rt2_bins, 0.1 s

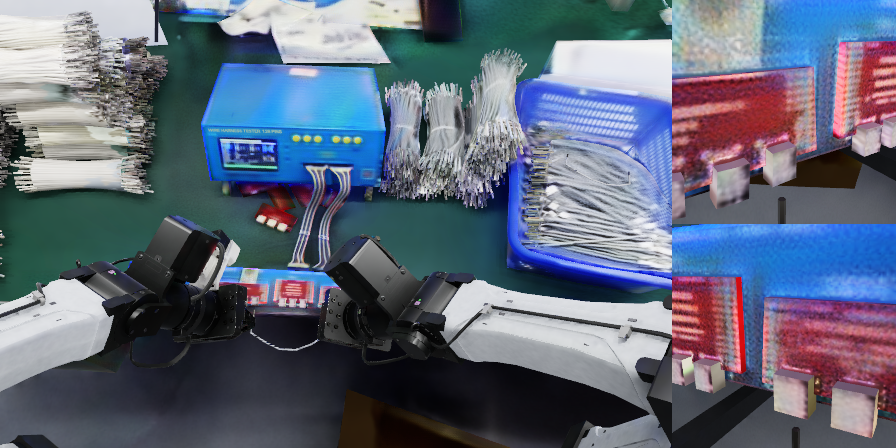R 210 -13 33, 20 46 -86, -6 -87 -48, 2. L 213 105 37, 13 -50 -86, -6 -87 49, 2. Camera 0 1 698, 50 -4 -87, -2 -100 3

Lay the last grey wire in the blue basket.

0 130 128 128 128 128 128 255 130 128 128 128 128 128 255
